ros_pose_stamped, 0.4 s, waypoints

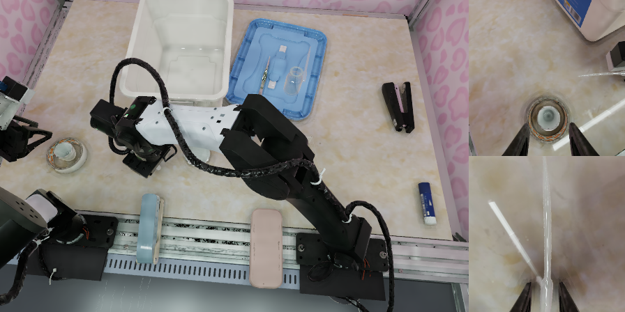R 174 154 15, 8 17 -98, 89 -45 0, 28. L 180 371 136, 56 -30 -77, -47 -88 1, 41. Camera -99 -71 704, 41 3 -91, 8 -100 0
right_pose: {position: {x: 0.1742, y: 0.1540, z: 0.0150}, orientation: {x: -0.848, y: -0.521, z: -0.082, w: 0.052}}
right_gripper: {position: 0.0284}
left_pose: {position: {x: 0.1801, y: 0.3707, z: 0.1360}, orientation: {x: 0.913, y: -0.228, z: 0.328, w: 0.085}}
left_gripper: {position: 0.0412}

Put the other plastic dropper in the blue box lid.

right_pose: {position: {x: 0.1750, y: 0.1540, z: 0.0178}, orientation: {x: -0.848, y: -0.521, z: -0.082, w: 0.052}}
right_gripper: {position: 0.0000}
left_pose: {position: {x: 0.1799, y: 0.3706, z: 0.1359}, orientation: {x: 0.913, y: -0.228, z: 0.328, w: 0.085}}
left_gripper: {position: 0.0404}
